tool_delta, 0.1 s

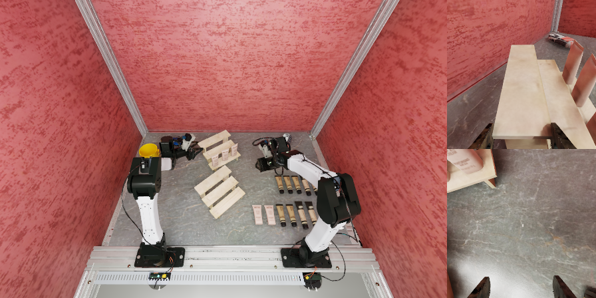R 210 791 531, -32 85 41, 92 17 36, 57. L -128 776 645, 82 20 54, 55 1 -83, 51. Camera 894, 1 78 63, 100 -1 0

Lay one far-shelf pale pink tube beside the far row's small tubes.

R547468509509534485501 L500500500500500500492
